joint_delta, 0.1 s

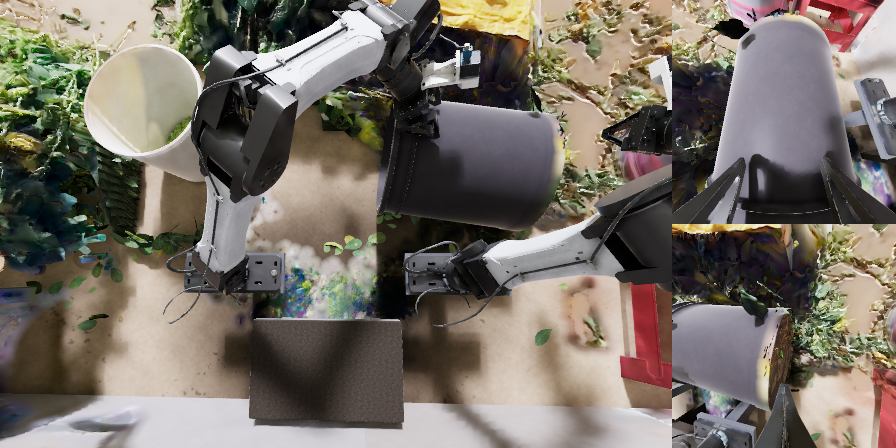R joints -57 101 82 -70 -27 -52, 241 -461 322, 38 24 -89, -3 -96 -27, 0. L joints -41 128 103 -48 41 45, 298 -175 281, -25 -64 -72, -97 13 23, 78. Camera 1 -15 864, 15 5 -99, 1 -100 -5

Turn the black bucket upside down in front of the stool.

L459398309617402481501
